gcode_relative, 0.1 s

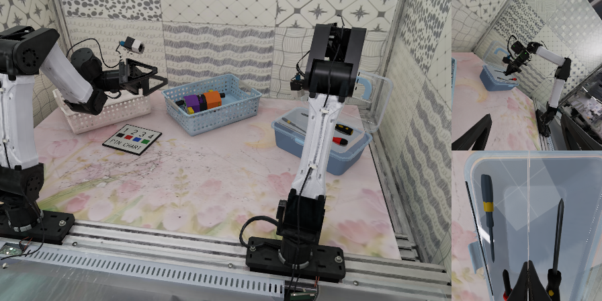R 411 -363 110, 6 13 -99, 82 -57 -3, 2. L 359 85 241, 9 -99 13, -74 2 67, 85. Camera -486 -237 638, 80 13 -59, 16 -99 0

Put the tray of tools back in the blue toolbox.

T1 G91 G1 X0.1 Y-0.2 Z-2.6 A0.0 B0.2 C-0.2 S0.0
T2 G91 G1 X0.0 Y0.0 Z0.0 A0.0 B0.0 C0.0 S85.6
